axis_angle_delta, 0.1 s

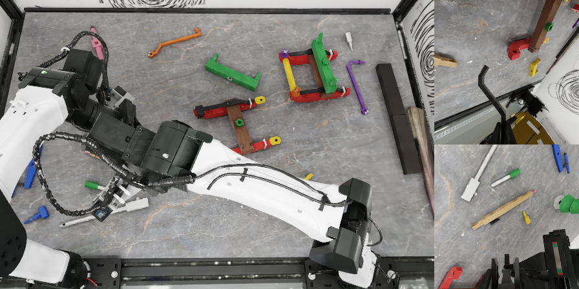R 197 145 214, 25 35 -90, 57 70 43, 23. L 268 134 161, -11 -71 -70, 38 -68 63, 4. Camera -7 5 853, 36 -2 -93, -1 -100 2

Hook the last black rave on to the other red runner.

right position: 0.0 0.0 0.0; rotation: -0.65 0.75 -0.14 0.1; gripper: 1.4
left gripper: 1.7
